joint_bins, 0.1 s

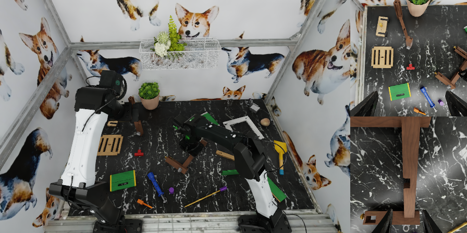R joints 42 124 105 -70 0 81, 313 -19 71, 0 0 -100, -62 -78 0, 42. L joints -9 93 123 -90 -5 -9, 335 257 351, 49 0 -87, -1 -100 -1, 94. Camera -130 61 891, 64 -1 -76, -3 -100 -1

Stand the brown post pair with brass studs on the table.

128 129 124 133 128 128 109 128 128 128 128 128 128 255
